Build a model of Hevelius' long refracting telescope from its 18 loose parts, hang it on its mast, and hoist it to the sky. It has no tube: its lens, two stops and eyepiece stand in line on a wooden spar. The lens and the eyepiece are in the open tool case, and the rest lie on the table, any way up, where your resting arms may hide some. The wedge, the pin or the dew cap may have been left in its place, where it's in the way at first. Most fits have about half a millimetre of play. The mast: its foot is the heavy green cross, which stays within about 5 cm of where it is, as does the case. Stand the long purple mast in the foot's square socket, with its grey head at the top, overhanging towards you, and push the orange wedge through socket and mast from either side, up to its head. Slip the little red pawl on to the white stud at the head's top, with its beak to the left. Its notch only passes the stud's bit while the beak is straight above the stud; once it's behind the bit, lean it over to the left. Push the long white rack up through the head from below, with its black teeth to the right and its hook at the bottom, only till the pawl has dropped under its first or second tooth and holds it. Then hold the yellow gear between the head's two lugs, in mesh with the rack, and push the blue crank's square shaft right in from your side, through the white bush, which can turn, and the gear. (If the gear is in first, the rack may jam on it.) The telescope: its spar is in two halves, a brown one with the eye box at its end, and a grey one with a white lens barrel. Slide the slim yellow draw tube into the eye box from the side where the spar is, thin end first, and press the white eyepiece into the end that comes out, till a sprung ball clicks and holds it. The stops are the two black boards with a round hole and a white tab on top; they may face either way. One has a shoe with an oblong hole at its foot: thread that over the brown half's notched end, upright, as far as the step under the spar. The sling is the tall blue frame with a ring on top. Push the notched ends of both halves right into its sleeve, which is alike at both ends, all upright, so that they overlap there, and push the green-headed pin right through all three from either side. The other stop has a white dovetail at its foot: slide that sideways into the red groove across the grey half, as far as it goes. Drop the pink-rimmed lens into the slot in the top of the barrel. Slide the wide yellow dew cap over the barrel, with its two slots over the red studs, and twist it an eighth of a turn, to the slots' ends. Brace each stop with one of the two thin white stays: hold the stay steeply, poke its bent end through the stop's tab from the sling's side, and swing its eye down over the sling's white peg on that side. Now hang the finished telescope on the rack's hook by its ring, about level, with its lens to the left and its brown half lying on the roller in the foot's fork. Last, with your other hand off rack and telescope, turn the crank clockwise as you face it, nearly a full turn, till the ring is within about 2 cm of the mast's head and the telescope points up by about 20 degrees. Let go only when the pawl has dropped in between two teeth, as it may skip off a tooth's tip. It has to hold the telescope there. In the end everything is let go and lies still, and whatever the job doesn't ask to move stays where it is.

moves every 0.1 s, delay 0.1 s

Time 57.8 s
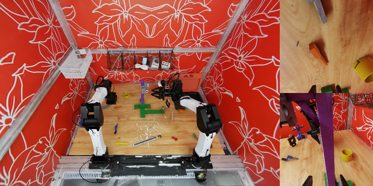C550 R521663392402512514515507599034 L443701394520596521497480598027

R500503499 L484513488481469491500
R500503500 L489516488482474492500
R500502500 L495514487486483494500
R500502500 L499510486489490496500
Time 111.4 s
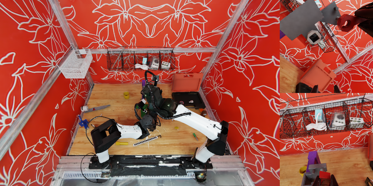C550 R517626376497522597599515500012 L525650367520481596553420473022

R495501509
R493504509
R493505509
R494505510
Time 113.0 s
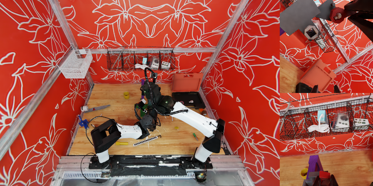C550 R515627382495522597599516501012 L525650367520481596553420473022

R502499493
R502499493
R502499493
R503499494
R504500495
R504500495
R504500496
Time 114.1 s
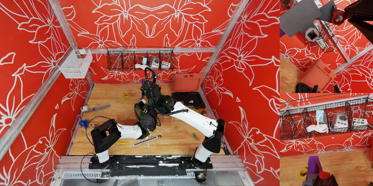C550 R515627381495523597599515501012 L525650367520481596553420473022

R503499500
R503499500
hold
hold
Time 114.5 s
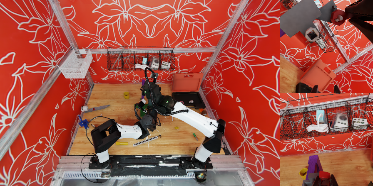C550 R515627380495523597599515502012 L525650367520481596553420473022

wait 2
R499499500502501499490
R498499499503502498490
R498499499504503498490
R498499500504503498490
R500499504503502498490
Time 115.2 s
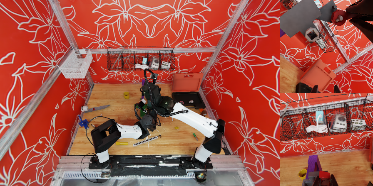C550 R515627380498521598599514499012 L525650367520481596553420473022

R501499507503502499490
R501499508
R502499509
R502499508
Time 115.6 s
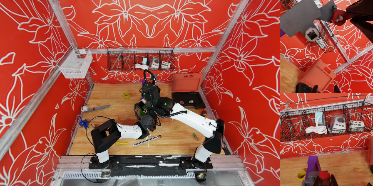C550 R515627380499519598599512499012 L525650367520481596553420473022

R501499508
R502499508
R501499508
R501499508
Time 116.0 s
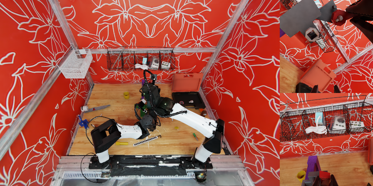C550 R515627380499519598599512499012 L525650367520481596553420473022

R501499508
R501499507
R501499506
R501500505
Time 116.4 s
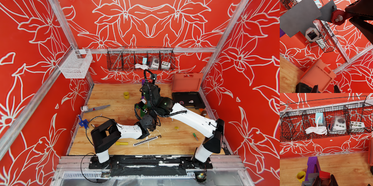C550 R515627381498519598599512499012 L525650367520481596553420473022

R501500503
hold
hold
hold
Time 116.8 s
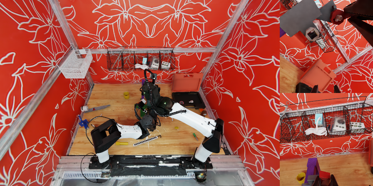C550 R515627382499518598599513499012 L525650367520481596553420473022

hold
R498500499499500496490
R496500497499499493490
R495500497499499488490
R495500497499499485490
R495500496498499483490
R494500495498499482490
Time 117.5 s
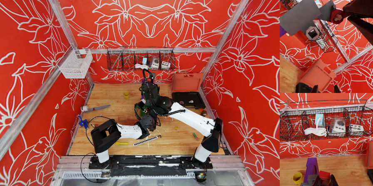C550 R515627382500518598600503499012 L525650367520481596553420473022

R494501494498499481490
R494501493498499481490
R494501493498499480490
R494501493498499480490
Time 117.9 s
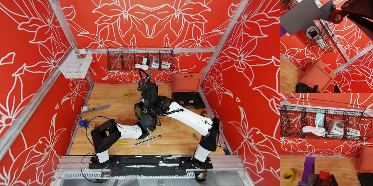C550 R514627383503517598599488499012 L525650367520481596553420473022

R494501493498499480490
R494501493498499480490
R494502493498500480490
R494502493498500481490
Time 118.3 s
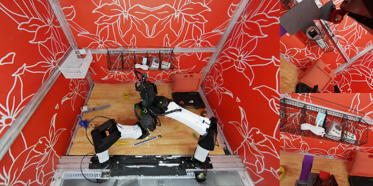C550 R513627383506516598596472498012 L525650367520481596553420473022

R494502494498500482490
R495502493497499484490
R495502493497499488490
R496502493498499491490
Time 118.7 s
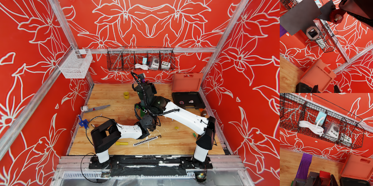C550 R512627383509516598592461498012 L525650367520481596553420473022

R496502493498499494490
R496502493498499495490
R496502493498499496490
R497501494498499496490
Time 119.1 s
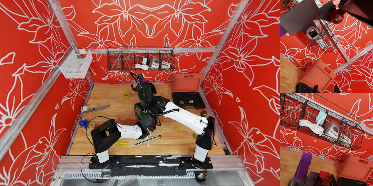C550 R512627382509516598591458498012 L525650367520481596553420473022

R497501495499499497490
R497501497
R498501498
R498501499
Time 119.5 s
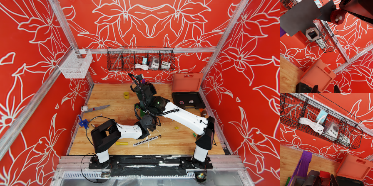C550 R512627381510516598589455498012 L525650367520481596553420473022

R498500499
R498500500
hold
R498501500
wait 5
R499501500500499501514 L500500500500500500510
R499500500500499501509 L500500500500500500510
R498501500500499501507 L500500500500500500505
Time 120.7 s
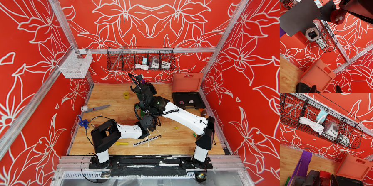C550 R512627381511516598589454498022 L525650367520481596553420473031

R497500500
R497500500
R498500500
R498499500
